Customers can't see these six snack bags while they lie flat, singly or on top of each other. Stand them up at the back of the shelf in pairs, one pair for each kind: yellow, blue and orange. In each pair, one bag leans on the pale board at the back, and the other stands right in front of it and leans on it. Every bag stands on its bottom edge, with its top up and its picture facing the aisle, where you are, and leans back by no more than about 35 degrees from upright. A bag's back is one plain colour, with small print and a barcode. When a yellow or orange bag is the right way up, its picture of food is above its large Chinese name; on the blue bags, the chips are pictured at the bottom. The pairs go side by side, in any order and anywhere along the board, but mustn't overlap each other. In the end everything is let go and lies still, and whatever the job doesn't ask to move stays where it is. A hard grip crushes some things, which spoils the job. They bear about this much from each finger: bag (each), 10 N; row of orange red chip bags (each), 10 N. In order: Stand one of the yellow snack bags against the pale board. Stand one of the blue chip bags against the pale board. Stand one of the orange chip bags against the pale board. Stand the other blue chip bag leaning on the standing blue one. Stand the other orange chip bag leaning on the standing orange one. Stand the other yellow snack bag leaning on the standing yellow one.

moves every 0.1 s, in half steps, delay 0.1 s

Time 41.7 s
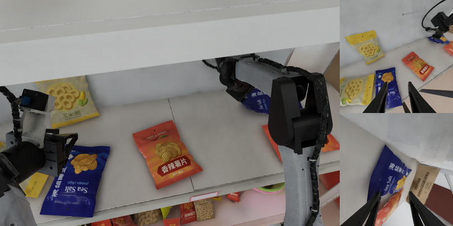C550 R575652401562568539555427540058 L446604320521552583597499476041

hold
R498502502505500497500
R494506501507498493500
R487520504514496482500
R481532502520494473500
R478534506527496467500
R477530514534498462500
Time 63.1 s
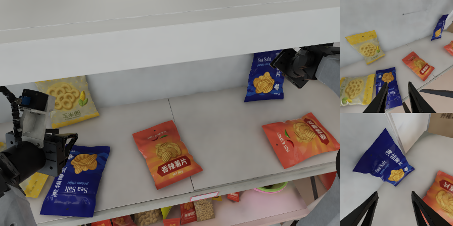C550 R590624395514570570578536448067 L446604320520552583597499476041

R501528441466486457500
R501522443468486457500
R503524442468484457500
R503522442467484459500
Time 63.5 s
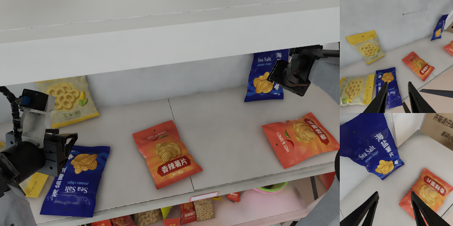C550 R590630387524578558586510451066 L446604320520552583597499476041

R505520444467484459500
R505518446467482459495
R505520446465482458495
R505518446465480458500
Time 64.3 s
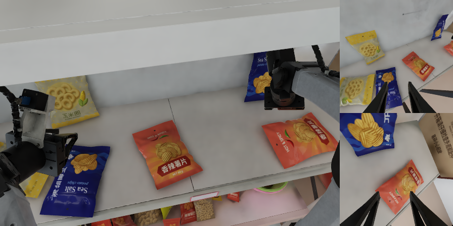C550 R591642373545581538589463474061 L446604320520552583597499476041

R506518448465478460500
R508514451465478460495
R507514453467478461495
R507506465475484471500
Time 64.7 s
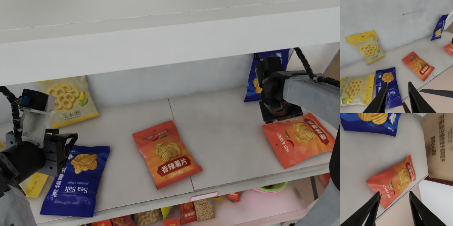C550 R591647366555578530583445493058 L446604320520552583597499476041

R506506469477486473500
R505502473480486476500
R504508470478486475500
R503504476483490480500
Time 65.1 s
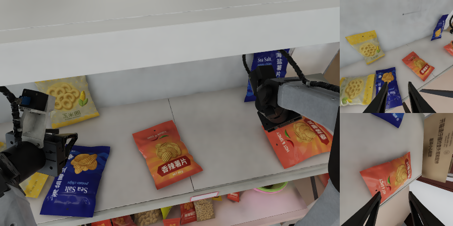C550 R592649361561575526576435506057 L446604320520552583597499476041

R502500482487492483500
R503500484487492483500
R502506480485490483500
R502508478483490482500
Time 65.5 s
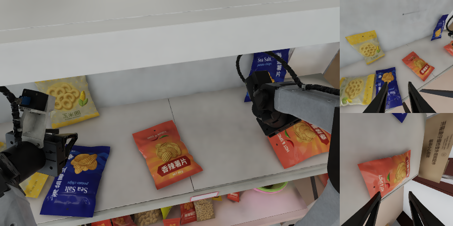C550 R592650358566572524570431515057 L446604320520552583597499476041

R500508480485490483500
R500502488489492486500
R500500492492496490500
R501498496495498493500
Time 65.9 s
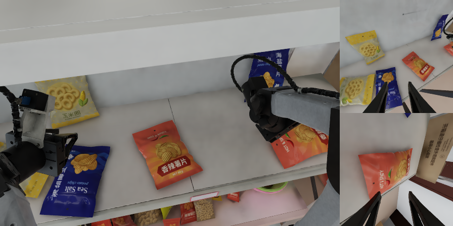C550 R592652356568570523566428522057 L446604320520552583597499476041

R501498496497500493500
R501498496497500495500
R499500496
R499500496
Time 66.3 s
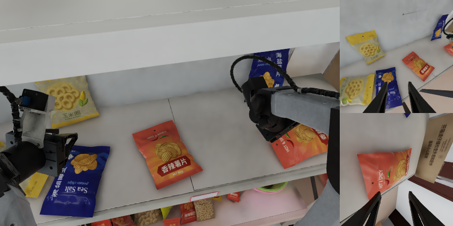C550 R592651356569569523565427522057 L446604320520552583597499476041

R499502496
R501502496
hold
hold
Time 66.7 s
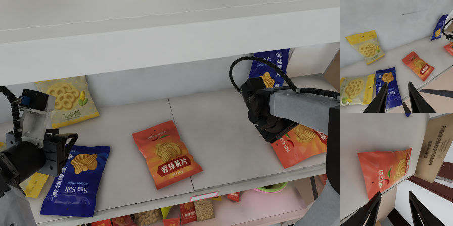C550 R592652356570568522564427524057 L446604320520552583597499476041

hold
hold
hold
hold
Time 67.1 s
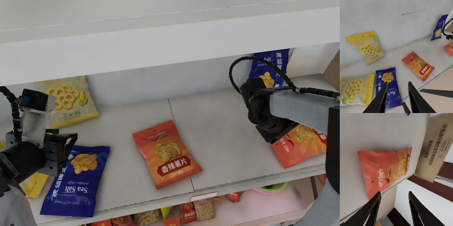C550 R592652355570568522564427524057 L446604320520552583597499476041

R496504501503502495500
R492510498502502488500
R483526495505504474500
R478536489509506465500
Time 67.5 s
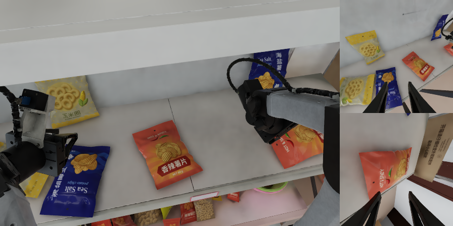C550 R591653356572566522562425523057 L446604320520552583597499476041

R477544483514504458500
R482544480519504455500
R491536486522502460500
R495530493525500468500
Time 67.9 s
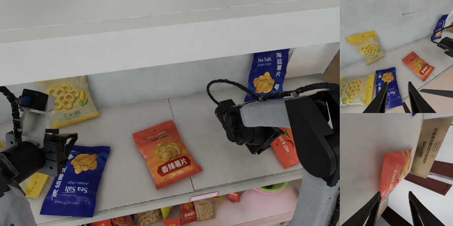C550 R585662354585548524543412522057 L446604320520552583597499476041

R501526496520500480500
R505526497517502487500
R510526500511502494500
R516528501507502497500
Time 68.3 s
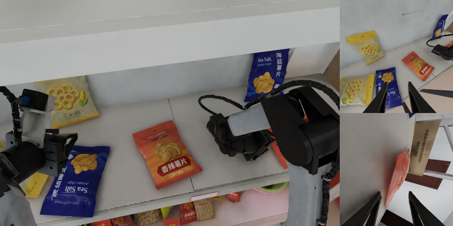C550 R585665354589537528534407514056 L446604320520552583597499476041

R532528502
R544528507
R555528509495502507500
R553526509492500511500
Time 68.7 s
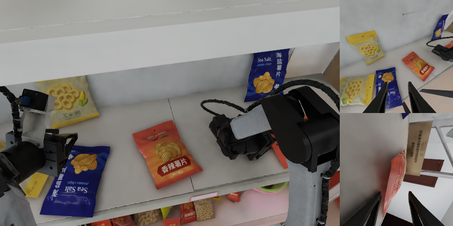C550 R591665356591530530528405509056 L446604320520552583597499476041

R537526507491498513500
R517518505491496515500
R505510503491494515500
R502502498493496515485
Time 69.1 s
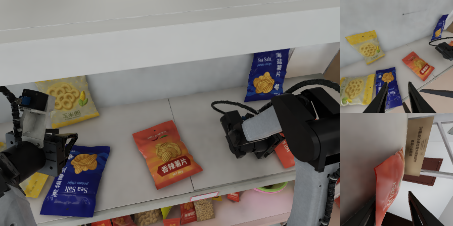C550 R595665357591530529528405511055 L446604320520552583597499476041

R502494498495496515485
R502486498496498511460
R507478497498498508467
R507480495497500505483
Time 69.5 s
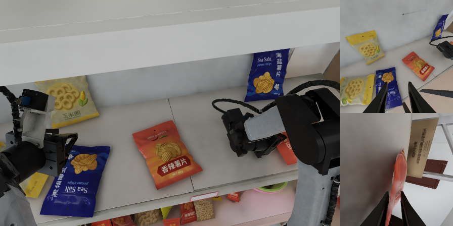C550 R595665357589535529533406513011 L446604320520552583597499476041

R507482495
R507486495
R507486497
R507486497
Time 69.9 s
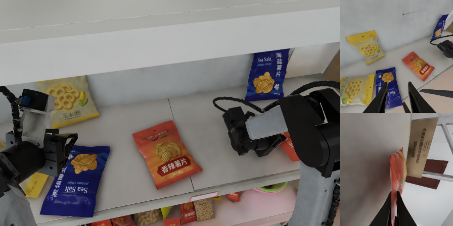C550 R595664357589536529533407513010 L446604320520552583597499476041

R506486499
R506486499
R506488499
R504490499
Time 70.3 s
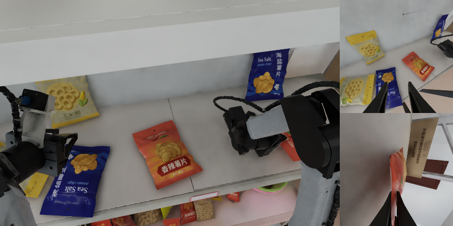C550 R595663357589536529534407514010 L446604320520552583597499476041

R502496498
hold
hold
hold
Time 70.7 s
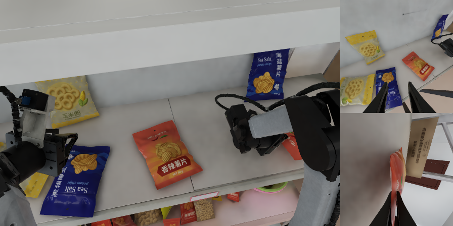C550 R596662357588537529535407514010 L446604320520552583597499476041

hold
R500488498
R500474498
R502436500
R504404503
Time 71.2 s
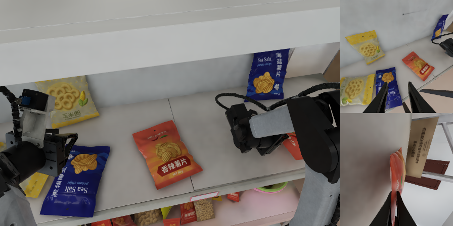C550 R596660356588538528535407515010 L446604320520552583597499476041

R503380505
R502372502502500500500
R495386495501500504500
R491400486500500508500
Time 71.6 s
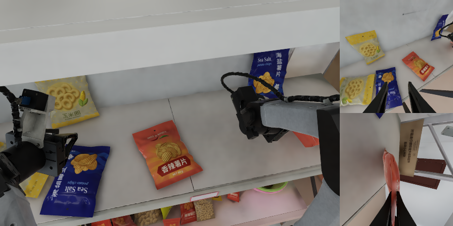C550 R596640358587538530537408511009 L446604320520552583597499476041

R480416480505500517500
R471426474512500523500
R461442470518504532500
R451454470523504537500
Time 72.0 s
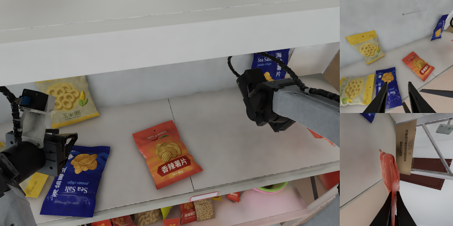C550 R593627354583546532546412508009 L446604320520552583597499476041

R448466473528508542500
R449474478532512543500
R451476482534514545500
R451478488536516546500
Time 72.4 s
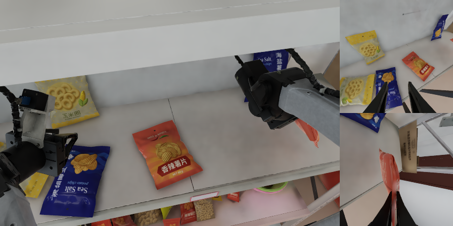C550 R586623350574558535563422497009 L446604320520552583597499476041

R451478492538516546500
R451478499538518546500
R451480502538520546500
R450480506540520547500
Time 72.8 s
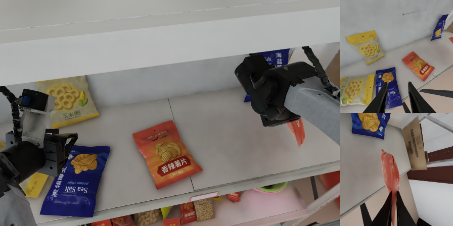C550 R580621348563567539577439481009 L446604320520552583597499476041

R449482508540520547500
R449480512539520549500
R447480518537522548500
R447480522539522551500
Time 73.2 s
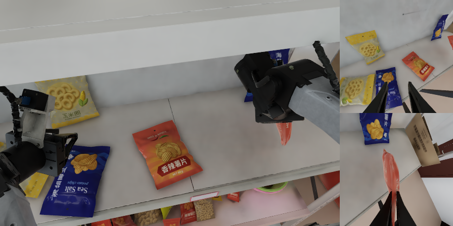C550 R575620348554572543584456469009 L446604320520552583597499476041

R446482526537524550500
R443480530539524552500
R442478535538524554500
R439478541538524554500
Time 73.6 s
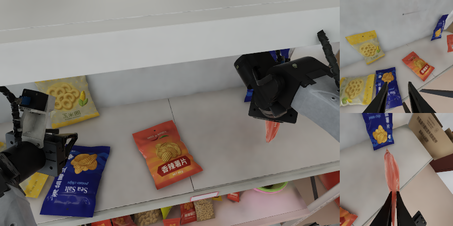C550 R569620349543577546587478456009 L446604320520552583597499476041

R438476545538524556500
R435476548536524556500
R433476552534526556500
R430478557531526557500
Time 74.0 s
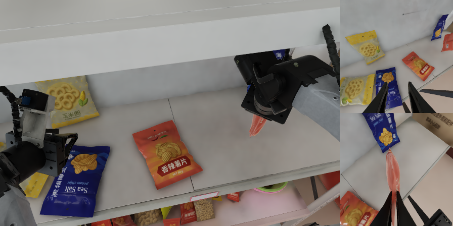C550 R562619352530581551582506443009 L446604320520552583597499476041

R426482563528526556500
R426490567523526558500
R423494570519526557500
R422492574517528558500
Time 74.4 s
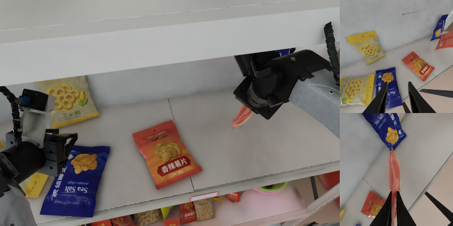C550 R554619358517582554570528435009 L446604320520552583597499476041

R419490580513530558500
R418490584509530557500
R418494586503530556500
R418496584499530555500
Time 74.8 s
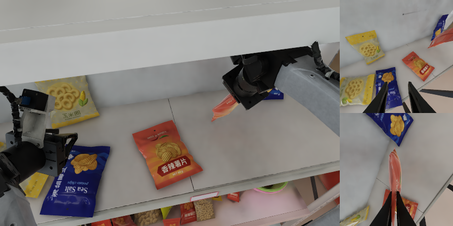C550 R544619367505585553552543426009 L446604320520552583597499476041

R423500579494530550500
R434502566489526543500
R446506555487524534500
R464508536489518524500
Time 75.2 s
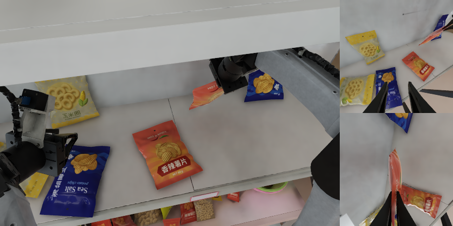C550 R535618377495586550535549420009 L446604320520552583597499476041

R474510529491514516500
R478510528493510513500
R479510533496508511500
R479512533496506509500
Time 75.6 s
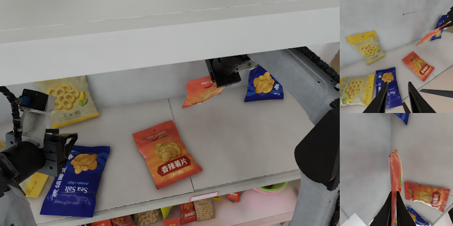C550 R531619381491588546526547416009 L446604320520552583597499476041

R482512531496506507500
R481510533498506508500
R482510531498506508500
R484512529498506508500
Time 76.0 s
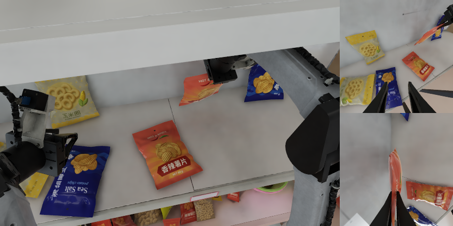C550 R530619383490589545524546414009 L446604320520552583597499476041

R487510526499504506500
R488510520
R488508518
R488508518
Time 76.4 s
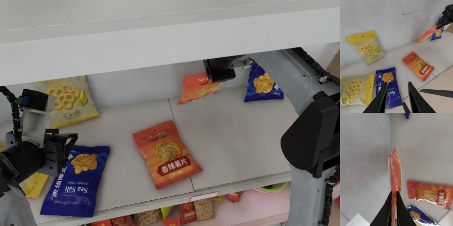C550 R530620384490590543523545413009 L446604320520552583597499476041

R488508518
R490508518
R491508516
R491502515
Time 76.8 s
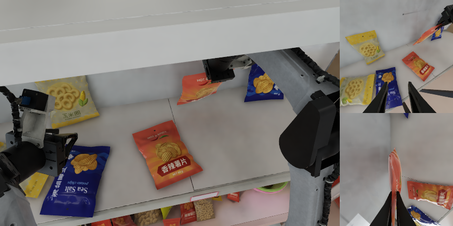C550 R529621385490590543522544413009 L446604320520552583597499476041

R494496511
R496492507
R497494505
R500496502
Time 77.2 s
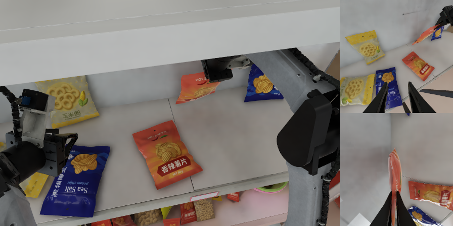C550 R528621386489589543521545413009 L446604320520552583597499476041

hold
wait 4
R496502501500504498500
R493506503500506498500
R484516509501514496500
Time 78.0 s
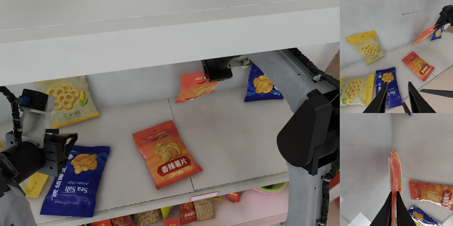C550 R528621387489589544520546413009 L446604320520552583597499476041

R478526518501522494500
R476536516501520494500
R484542511499516494500
R497530505499510494511
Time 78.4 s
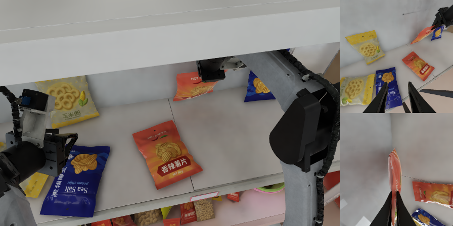C550 R525623389492589546514546412009 L446604320520552583597499476041

R505524503499508494511
R506524501497506493507
R507526497495504493500
R505526495495502493500
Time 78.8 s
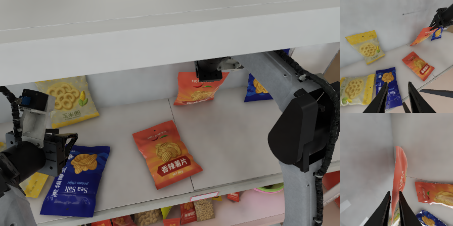C550 R524623390493588548511548413019 L446604320520552583597499476041

R505526495495502493500
R504526501495502493518
R498520508497500495518
R495520517496500497526
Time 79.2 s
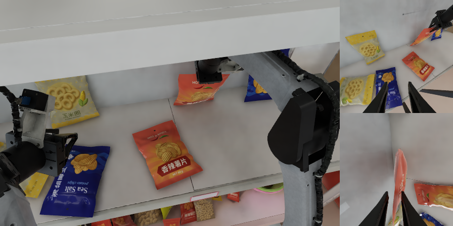C550 R525627390496589546511546412036 L446604320520552583597499476041

R491516523498500500517
R493500523506498501511
R498490518510496502500
R497474526523492507507
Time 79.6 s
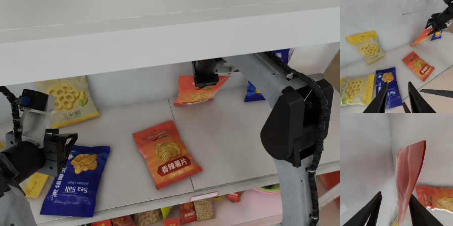C550 R524630393496589546511546412054 L446604320520552583597499476041

R497462534535488509506
R493440544547484511508
R487416557558482518505
R487414567564482517506
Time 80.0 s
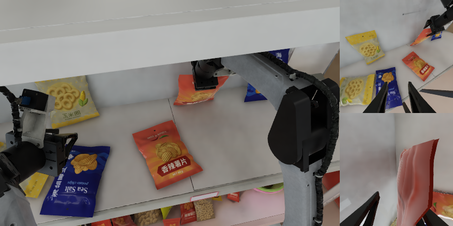C550 R523631395493584554514555418064 L446604320520552583597499476041

R487414565566484517500
R485412564568486516500
R484408562570488516500
R482406560570490516500
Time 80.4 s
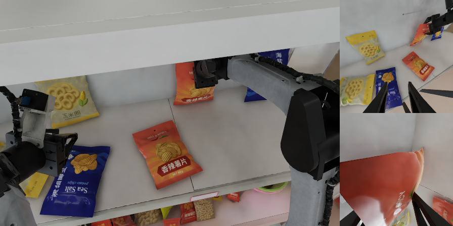C550 R522629403486568572514573433068 L446604320520552583597499476041

R486404558572492516500
R492402541564494515500
R497398524558496514500
R507392485539498508500
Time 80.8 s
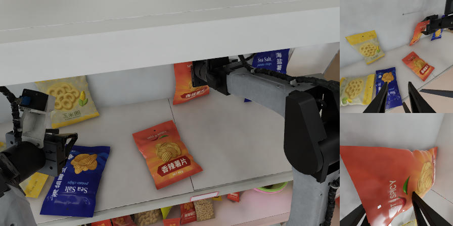C550 R520627409480547586511588454068 L446604320520552583597499476041

R513386456526498505500
R515386444516498503500
R517402444510498502500
R512438447500498498500
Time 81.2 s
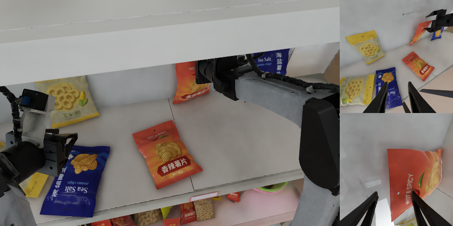C550 R523616404480540590508592461069 L446604320520552583597499476041

R508474451493496496500
R505488454491496496500
R504486458493496496500
R503476462
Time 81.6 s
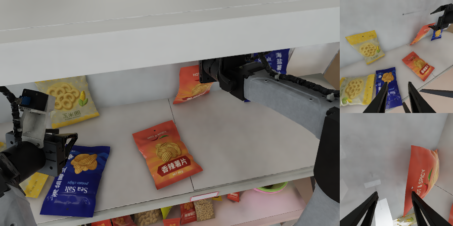C550 R525613398481543588510590458069 L446604320520552583597499476041

R503472466498496500500
R502470468
R502470470500498502500
R502470470
